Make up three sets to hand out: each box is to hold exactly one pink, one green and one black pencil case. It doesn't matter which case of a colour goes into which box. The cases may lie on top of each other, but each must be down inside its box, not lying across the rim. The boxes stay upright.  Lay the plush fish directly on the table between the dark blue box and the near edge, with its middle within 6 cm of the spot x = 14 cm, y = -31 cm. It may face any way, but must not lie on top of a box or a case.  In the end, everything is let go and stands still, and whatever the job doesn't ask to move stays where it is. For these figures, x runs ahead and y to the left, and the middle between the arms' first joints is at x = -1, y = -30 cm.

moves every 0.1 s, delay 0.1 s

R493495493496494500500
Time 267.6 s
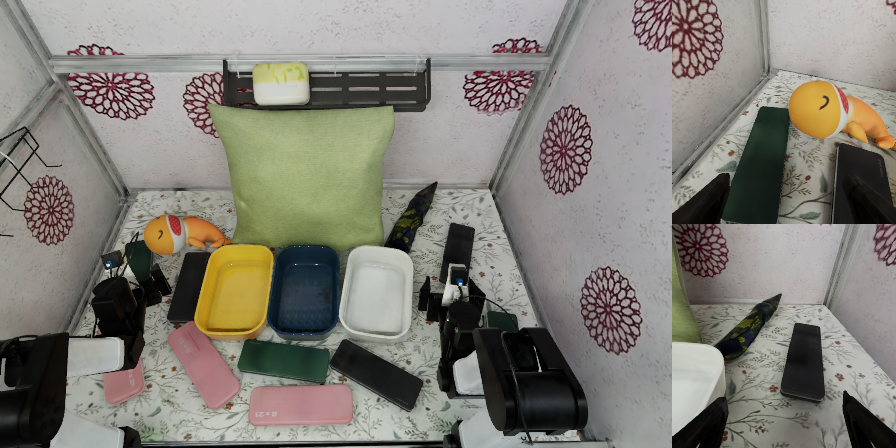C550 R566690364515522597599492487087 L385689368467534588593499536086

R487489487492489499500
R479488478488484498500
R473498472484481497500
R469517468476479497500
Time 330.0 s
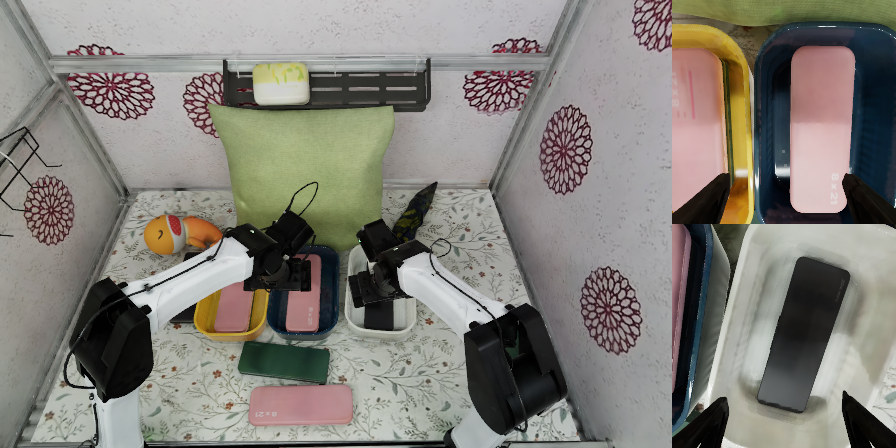C550 R523692356494595531597498524086 L469689361500594533600501499086

R472492465496474500500 L460489489504501498500
R474496465496474500500 L460488489504501498500
R475500463495475499500 L461488490504502498500
R475502463495475499500 L462490490504502498500
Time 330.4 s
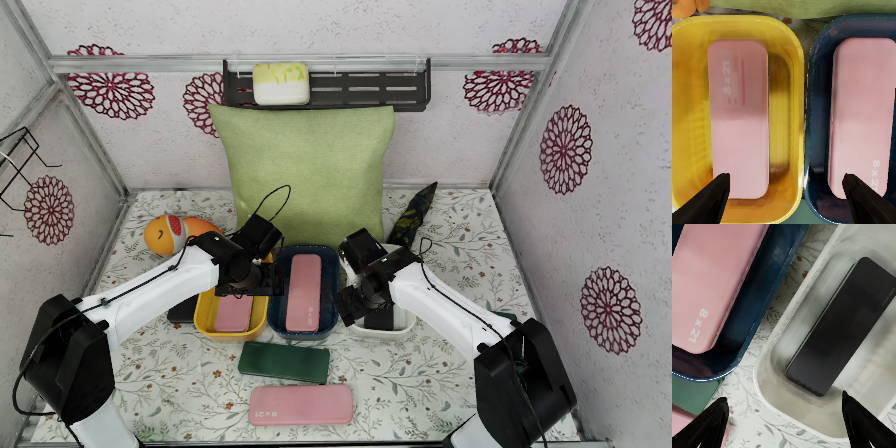C550 R514689346487595528587498549086 L455687357498594535600502500086

R474503463495475499500 L462492488503502498500
R475504464496475499500 L463492487503503498500
R476506464496475499500 L464492487503503497500
R476508464496475500500 L464492487503503497500
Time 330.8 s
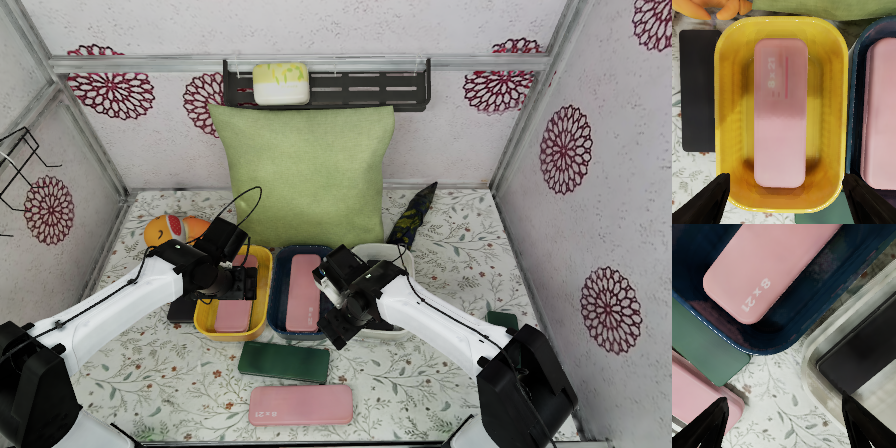C550 R504690334483596521570497571086 L440683353498592539600502501086

R476509465496475500500 L464493486502503497500
R475510466496476500500 L465494486502504498500
R474511467497476500500 L465495485502504498500
R474514468497476500500 L465496484502505498500
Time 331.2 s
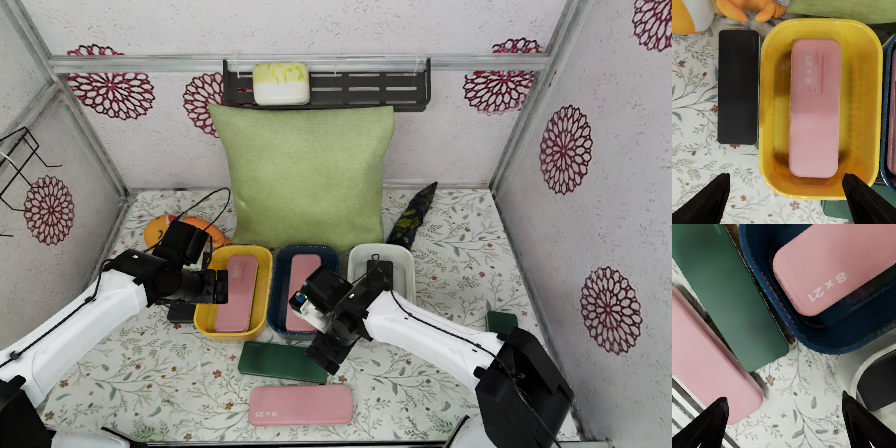C550 R497692323480597514550497586086 L427680350498591542600501502086

R475517470497476499500 L466496483502505498500
R476520471496477499500 L466496483501505498500
R478520474496479499500 L471498483501505498500
R480519476496481499500 L475499484500505498500
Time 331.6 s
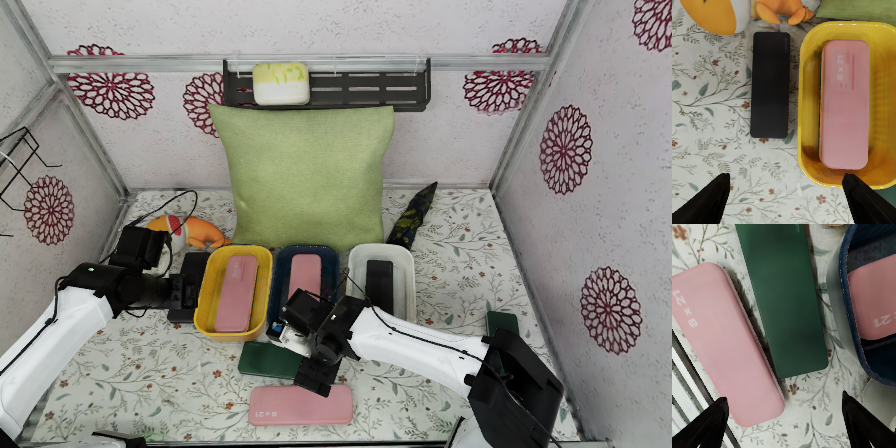C550 R490696314479597509529497596086 L413677347497589545600501504086

R483516480497484499500 L481502485500506498500
R485515482497486499500 L484501487500506498500
R487513485497488499500 L488502488500505498500
R488512486496489499500 L491502489500505497500
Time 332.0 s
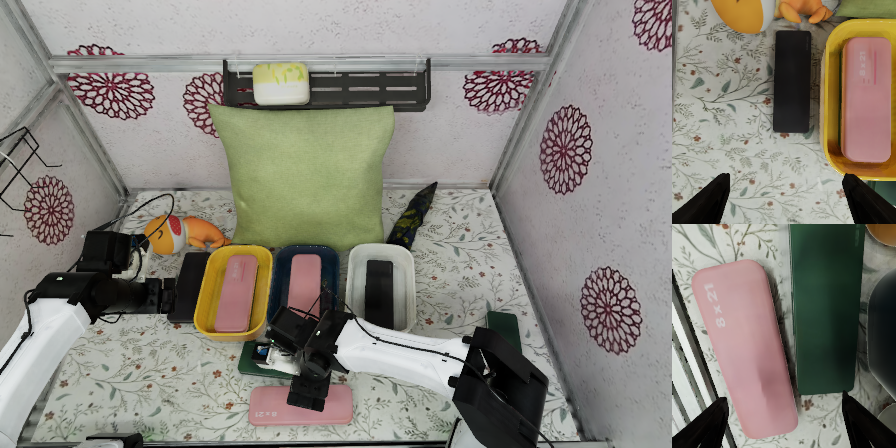C550 R485699309479598506515497599086 L405676344497589545600502503086

R490511488496490500500 L494503490500505497500
R490509489496491500500 L495503490500504497500
R490508490497492500500 L497503491500504497500
R491509489497493500500 L498503492500503497500
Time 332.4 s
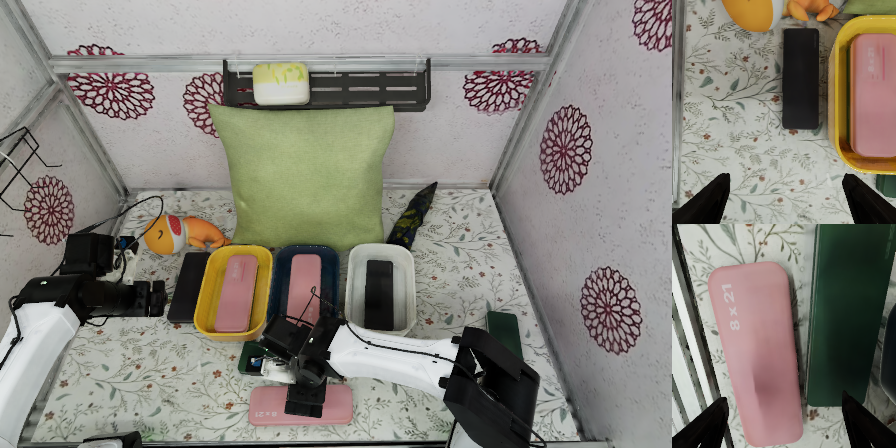C550 R484701307480598505508497600086 L402675343497589545600502501086

R491508490496493500500 L498503493500503497500
R491507491496494500500 L498503493501503497500
R491508491496494499500 L497502493501503497500
R490508490497493500500 L497501493501503497500
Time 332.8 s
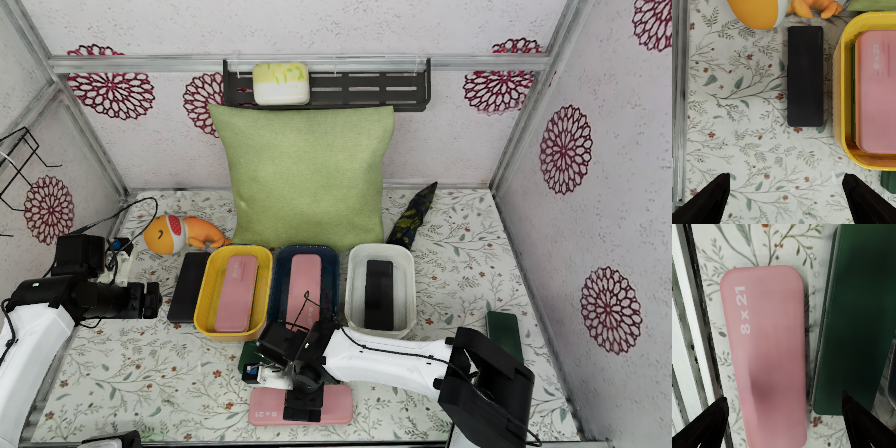C550 R482703304480598503502497600086 L399675341497589545600502501086

R491505492497495501500 L500502494501503497500
R492503495497496501500 L503502495501503497500
R494503497497498501500 L505502496501502497500
R495503497496498500500 L505502496501502497500
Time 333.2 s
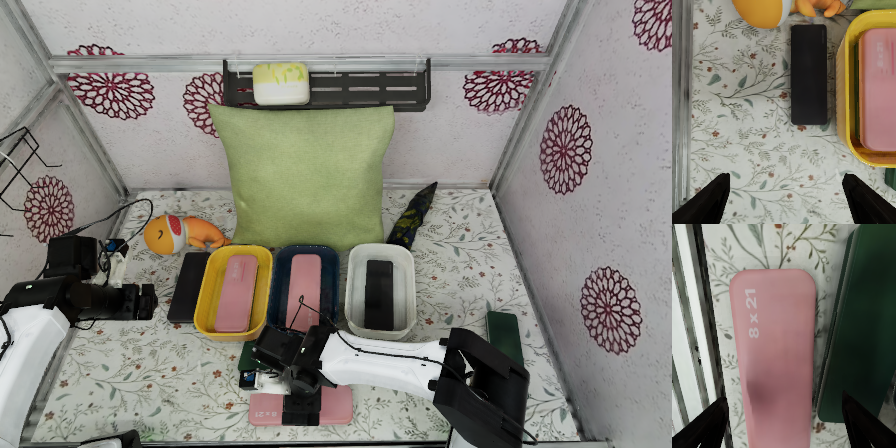C550 R481703303480598503499497600086 L398675341498589545600502500086

R495503497496498500500 L505502496501502497500
R495503497496498500500 L505502496501502497500
R496502497497499500500 L504502497501501497500
R498501498 L502502499
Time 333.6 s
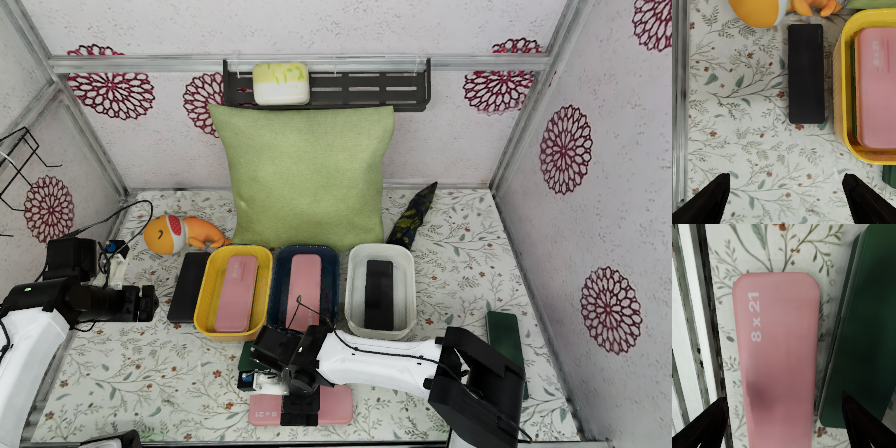C550 R480704302480598500498499600086 L399675340500589546600501499086

L501502500
hold
hold
L500499502
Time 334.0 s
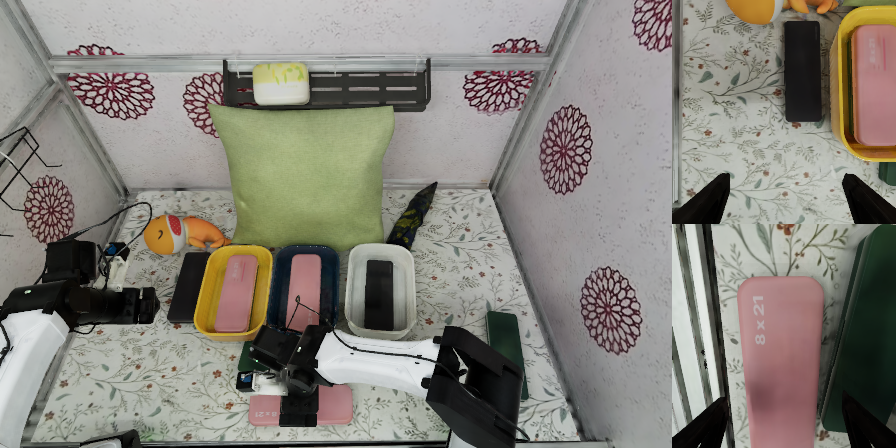C550 R480704302480598499498500600086 L399676339501589545600499499086

L499499502
hold
hold
hold
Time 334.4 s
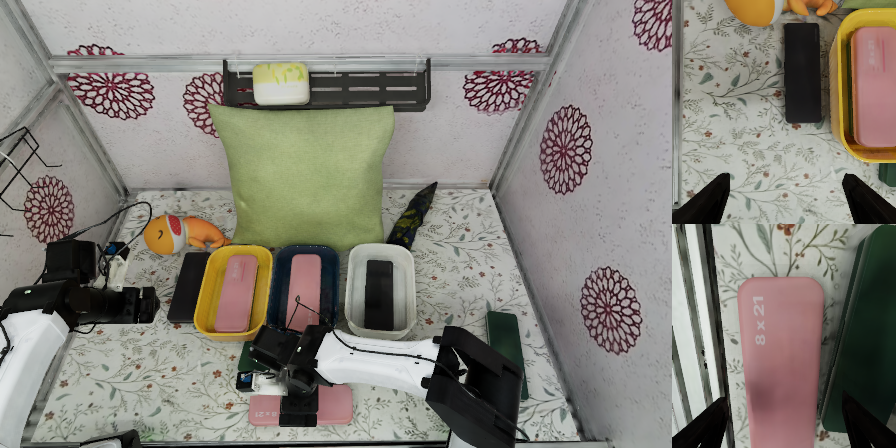C550 R480704302480598499498500600086 L399676340501589546600499499086

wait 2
R500508499
R499515498499499500500
R500520498
R501522498
R501519498
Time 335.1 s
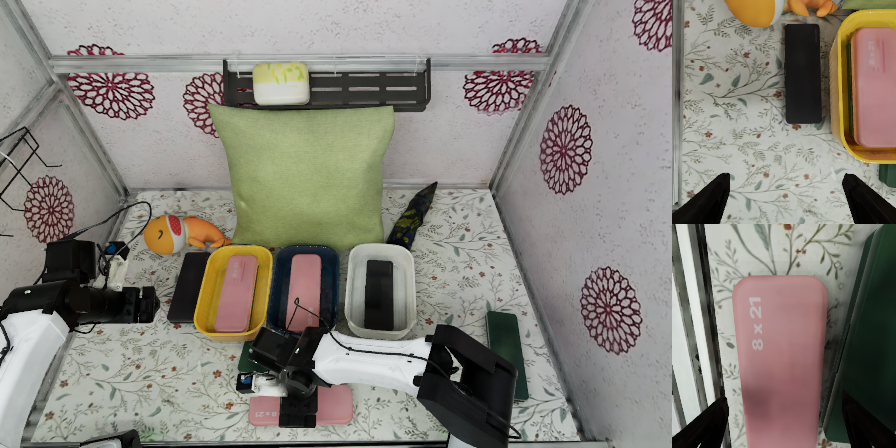C550 R480707302481598499498501600086 L399676340501589546600499499086

R500516499
R499513499
R500512499
R501512498
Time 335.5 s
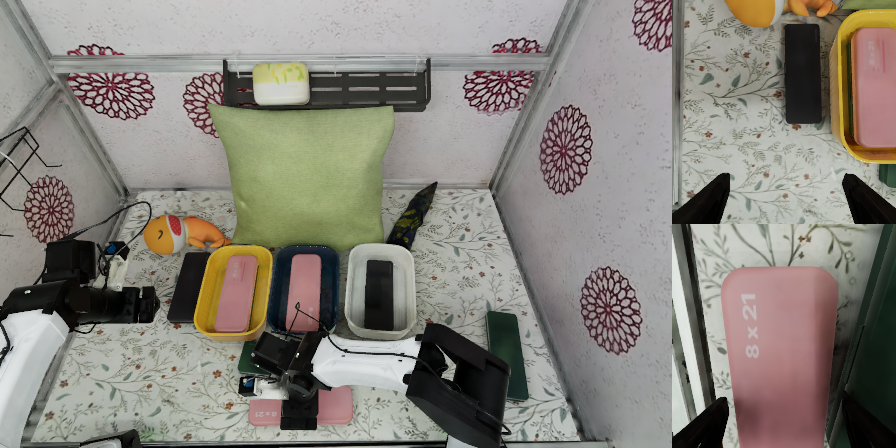C550 R480711302480598499498501600086 L399676340501589546600499499086

R501512498
R502512498
R502512498
R502510498
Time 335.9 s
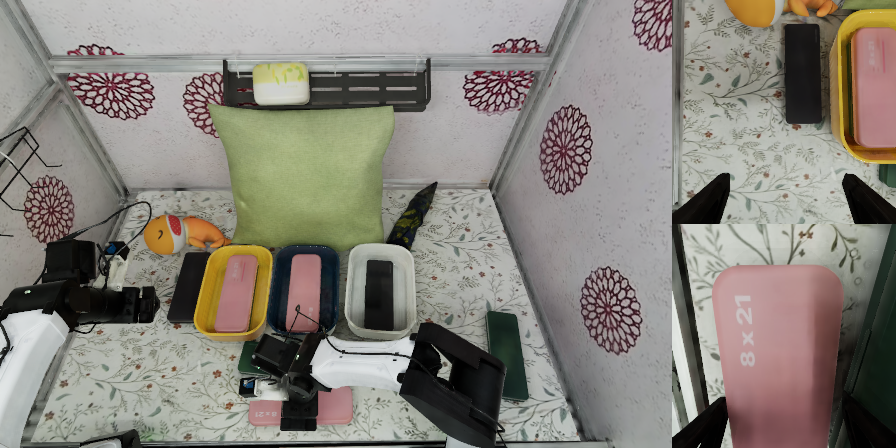C550 R479714302480598499498501600086 L399676340501589546600499499086

R502507498
R502505498
R502505498
R503505497
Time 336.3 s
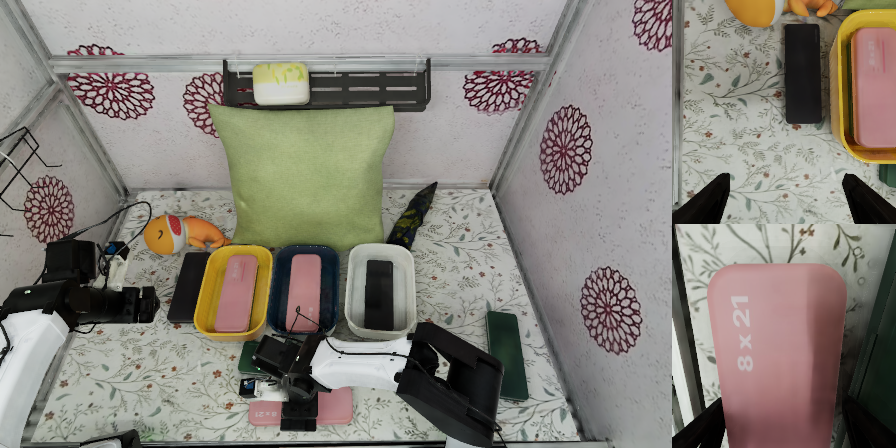C550 R479714302480598499498501600086 L399676340501589546600499499086

R503505497
R503504497
R501502498
hold
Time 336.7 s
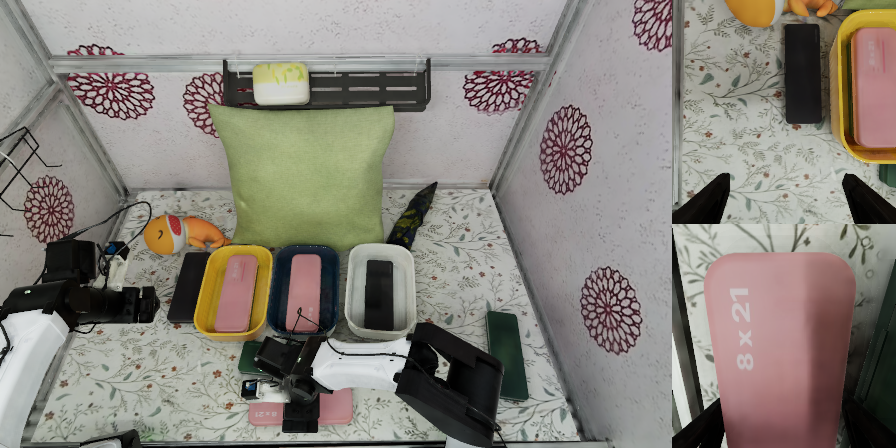C550 R480716302480598498497501600086 L399676340501589546600499499086

hold
hold
hold
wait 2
R501500500500501500460
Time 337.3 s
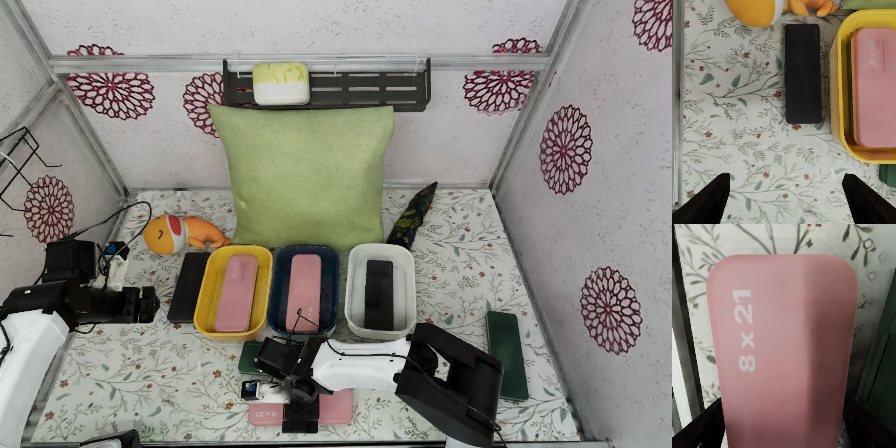C550 R480716302480598498497501600086 L399676340501589546600499499086

R501500500500501500460
R500500500501500500460
R500500500500500500460
R500498500500501500460
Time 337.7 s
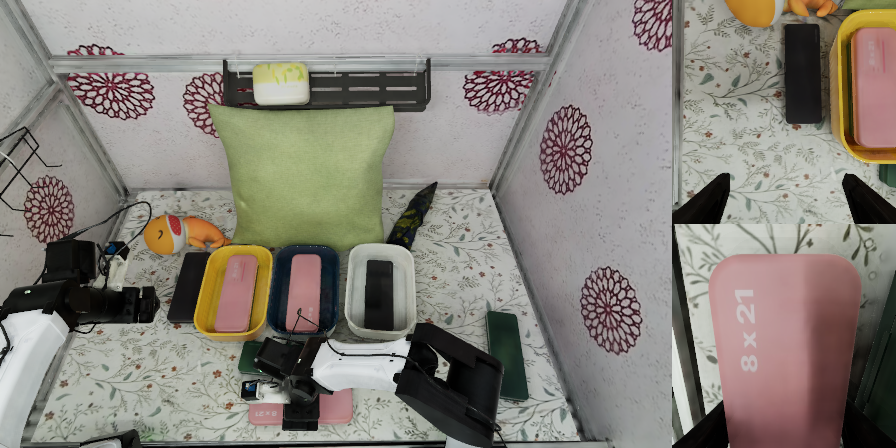C550 R480716302480598498497501600076 L399676340501589546600499499086

R500497500
R500486500
R500475500
R499457501
R497441502
R496432502502500503490
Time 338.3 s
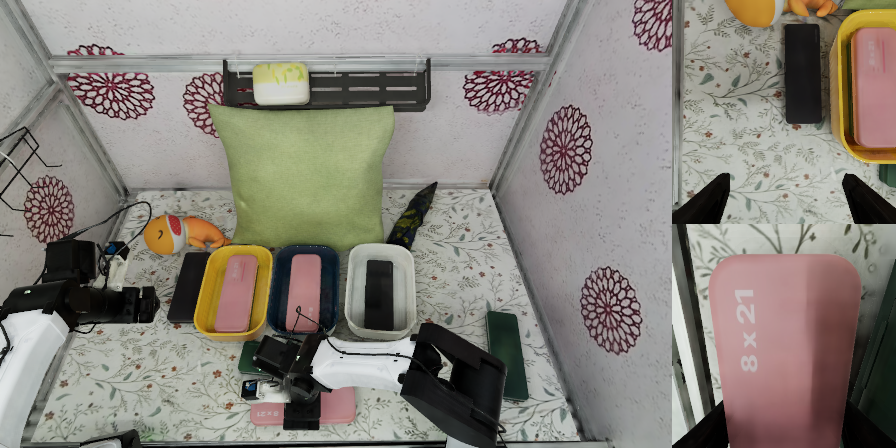C550 R481711301482598497497502600076 L399676340501589546600499499086

R499432501
R504444499
R507455499
R509471498
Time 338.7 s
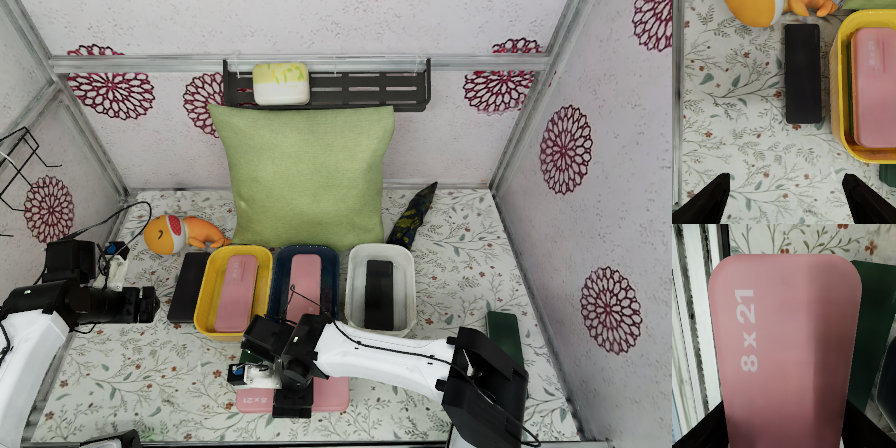C550 R478692302479598499497500600076 L399676340501589546600499499086

R507480499
R505485500
R501485502
R499484503501500503490
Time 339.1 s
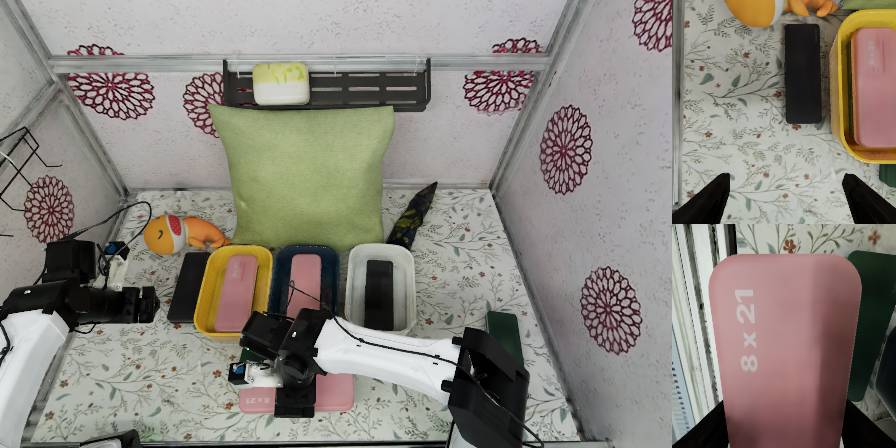C550 R480691301482598498497502600076 L399676340501589546600499499086

R498484503502500504490
R497486502502500504490
R498490501
R499496501
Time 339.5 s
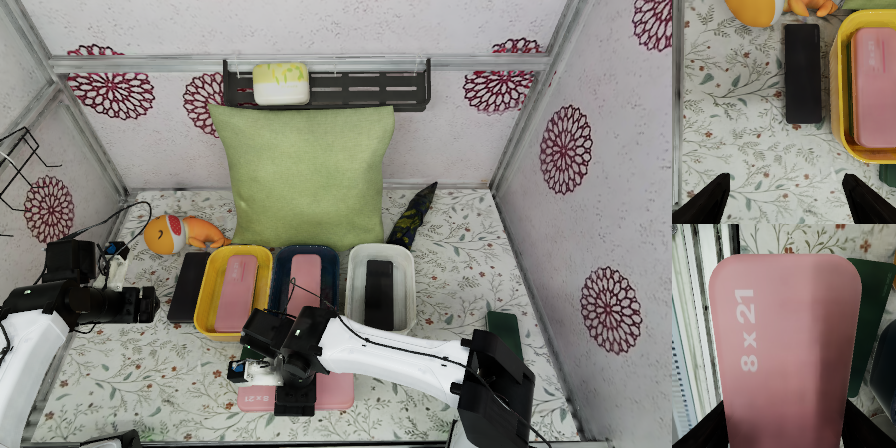C550 R480687301479598499497501600076 L399676340501589546600499499086

hold
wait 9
R507501510500507499490
R514502520500514499490
R521502530500521499490
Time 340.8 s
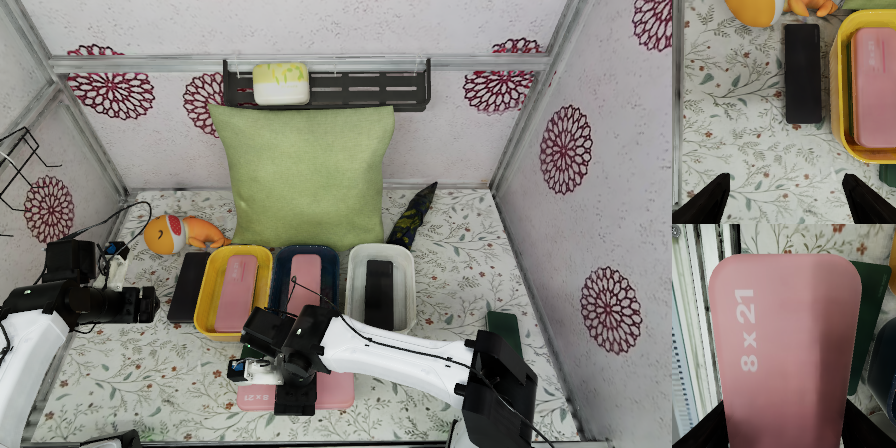C550 R480687303479598499500501600076 L399676340501589546600499499086

R526502534500525499490
R526500535500527500490
R525499534500527500490
R525499534501527500490
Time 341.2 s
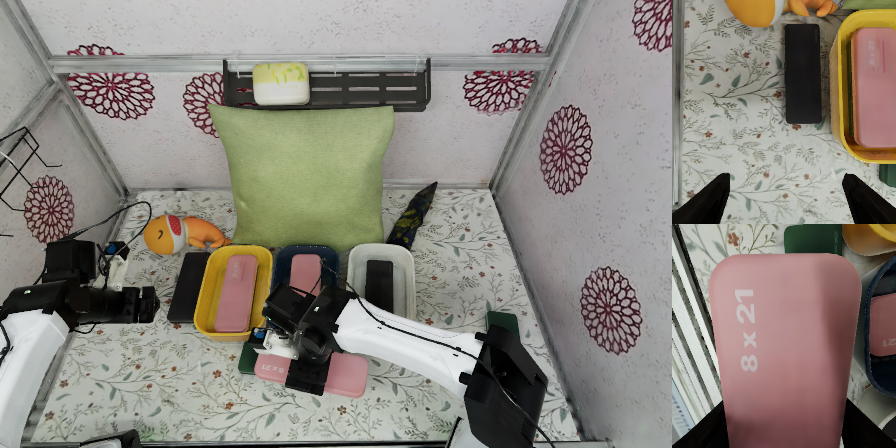C550 R487688313481598503522501598076 L399676340501589546600499499086

R526500534501527500490
R527500534501528500490
R527500534501528500490
R526500534501528500490
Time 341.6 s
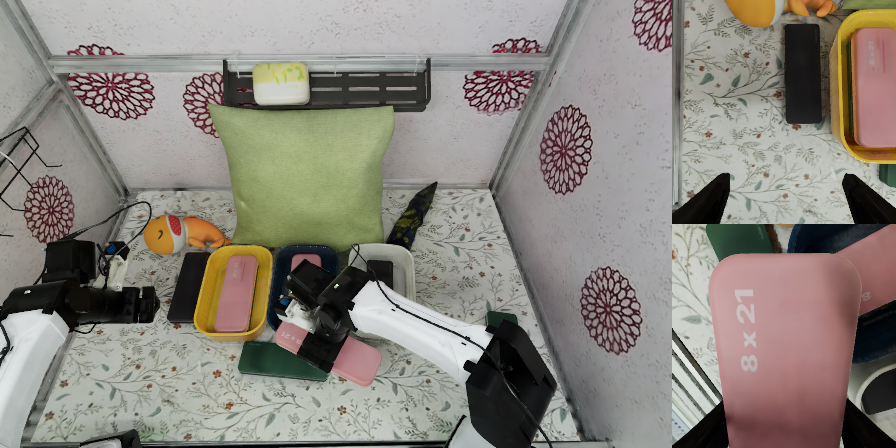C550 R496687325483598509550501586076 L399676340501589546600499499086

R526500534501527499490
R525501535501527499490
R525501537501528499490
R524501538501528499490
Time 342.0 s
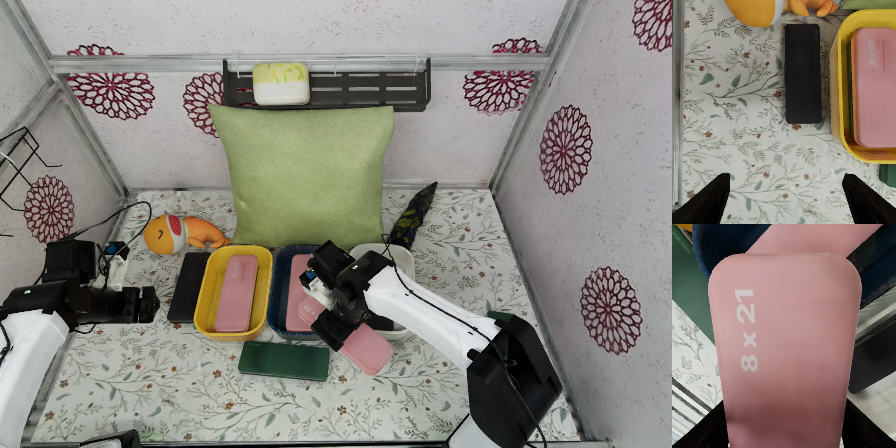C550 R504687335486598513571501570076 L399676340501589546600499499086

R524502539500528499490
R524503538500528499490
R524503537500528499490
R525503536500528499490
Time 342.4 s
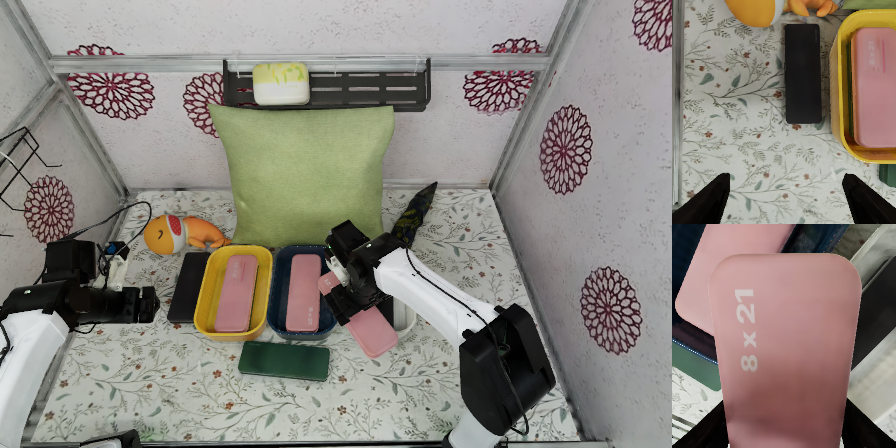C550 R512687347490598517587501548076 L399676340501589546600499499086

R525503536500528499490
R524503533500526498490
R523503530499524498490
R520504524499521498490
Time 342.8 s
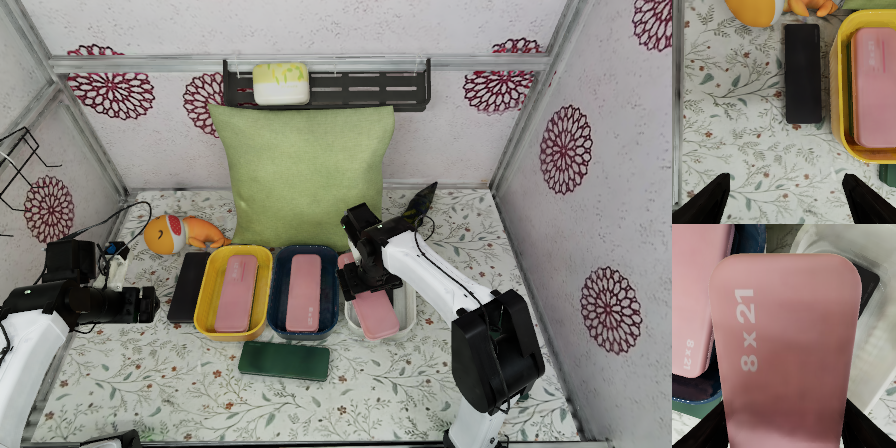C550 R518687358494598520597501526076 L399676340501589546600499499086

R518504521499519498490
R516504517499517498490
R515504515499515498490
R514504514499513498490
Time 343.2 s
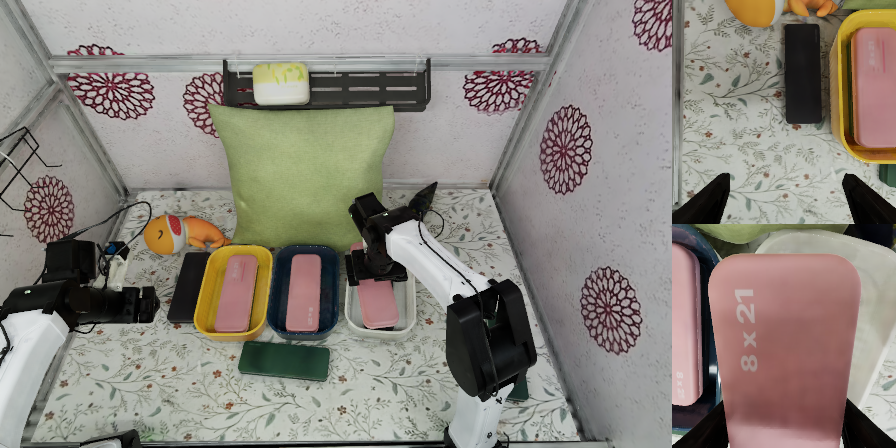C550 R522687363496598521599501512076 L399676340501589546600499499086

R513504512499511498490
R512505511499510497490
R511505510499509497490
R511505510499509497490
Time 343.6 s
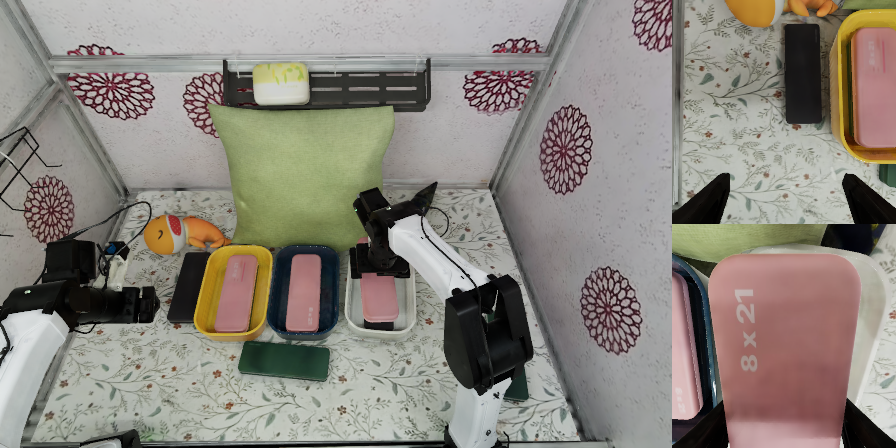C550 R524687366498598521600501504076 L399676340501589546600499499086

R511505510499509498490
R511504510499509498490
R511504510498509498490
R509504508499507497490
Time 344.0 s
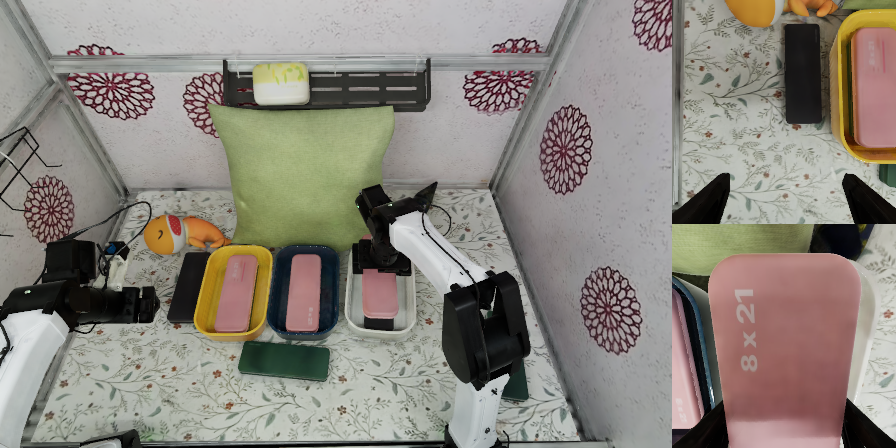C550 R526687368499598521600502497076 L399676340501589546600499499086

R508505505499505497490
R507506503498504497490
R507506502498503497490
R507506503498503498490
